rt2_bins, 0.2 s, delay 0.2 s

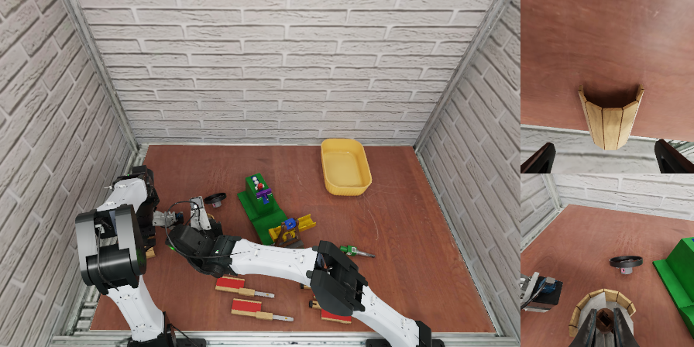R 318 235 138, 86 21 -46, 24 -97 0, 18. L 306 426 70, -7 28 -96, -97 -26 -1, 90. Camera -131 70 901, 63 0 -77, 0 -100 0

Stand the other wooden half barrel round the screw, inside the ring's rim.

0 127 128 128 128 128 127 255 128 128 128 128 128 128 9
